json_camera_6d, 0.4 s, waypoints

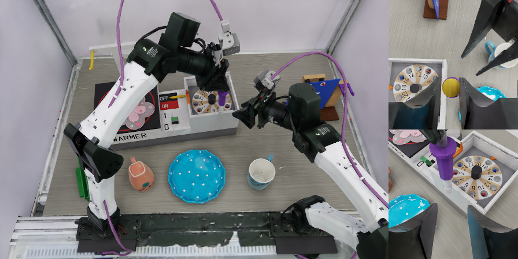R 136 -61 818, -75 -37 54, 63 -65 42, 37. L 84 -129 770, 86 13 49, 16 84 -51, 22. Camera 938, -3 -51 -86
{"right": {"position": [0.136, -0.061, 0.818], "rotation": [-0.194, -0.661, -0.725, 0.629, -0.651, 0.425], "gripper": 0.037}, "left": {"position": [0.084, -0.129, 0.770], "rotation": [0.475, -0.523, -0.708, 0.163, 0.843, -0.513], "gripper": 0.022}}

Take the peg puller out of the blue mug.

{"right": {"position": [0.128, -0.072, 0.803], "rotation": [-0.170, -0.607, -0.776, 0.583, -0.697, 0.417], "gripper": 0.038}, "left": {"position": [0.084, -0.129, 0.770], "rotation": [0.474, -0.522, -0.709, 0.163, 0.843, -0.512], "gripper": 0.000}}
